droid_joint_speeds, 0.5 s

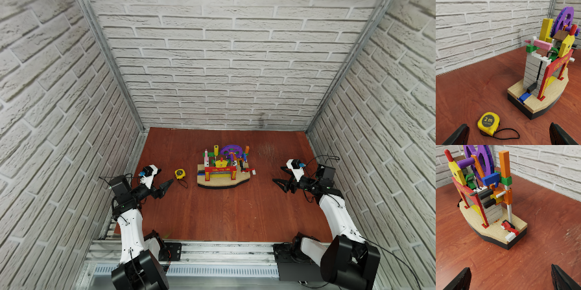R joints -17 64 39 -22 -62 -41, 291 -238 196, 56 75 -35, 79 -61 -5, 80. L joints 33 52 28 -12 69 33, 267 287 208, 75 -63 -22, -64 -77 1, 80. Camera -107 56 915, 62 -1 -79, 1 -100 2

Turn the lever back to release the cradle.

[-0.11, -0.52, -0.36, 0.19, 0.02, 0.24, 0.13, 0.00, 0.00, 0.00, 0.00, 0.00, 0.00, 0.13]
